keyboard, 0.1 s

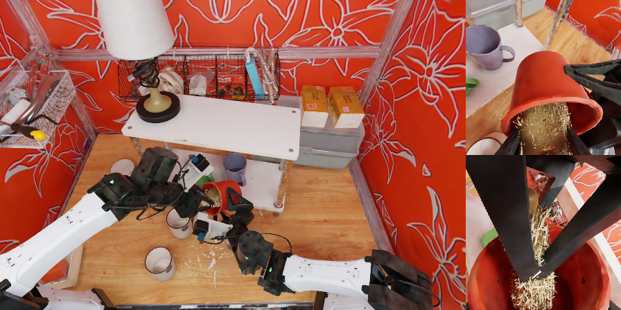R -29 635 373, -37 -2 93, 45 -88 16, 78. L -76 618 369, 69 67 28, 55 -23 -80, 43. Camera 882, -1 76 64, 100 1 0

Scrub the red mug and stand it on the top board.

R> x11 L> s1 k6 q4 l3 x10
